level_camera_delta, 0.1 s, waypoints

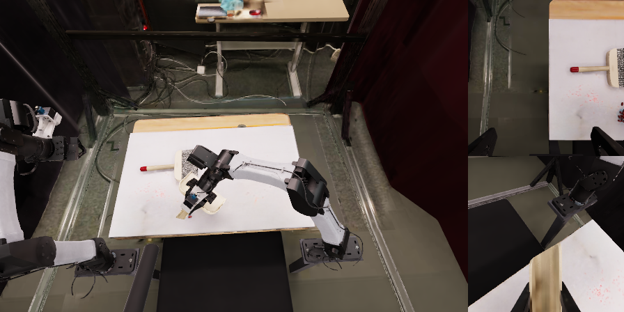R -159 766 257, -59 58 -56, -79 -27 55, 26. L -514 601 381, -2 89 45, 100 -1 6, 94. Camera 920, -1 85 52, 100 1 0

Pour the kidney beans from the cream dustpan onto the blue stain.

R559548509512499471490 L500500500500501500501
